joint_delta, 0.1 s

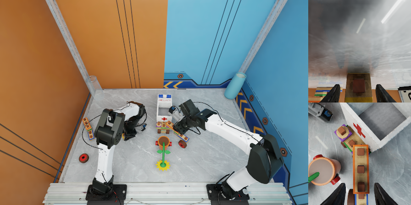R joints 35 90 69 -41 -5 -11, 307 -71 141, 35 34 -87, 73 -68 2, 45. L joints -21 123 86 -76 -21 42, 310 252 25, -20 47 -86, -92 -39 1, 55. Camera -135 58 871, 65 1 -76, 0 -100 -1

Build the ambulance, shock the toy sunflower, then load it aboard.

R500500500500500500501 L500500500499500500496
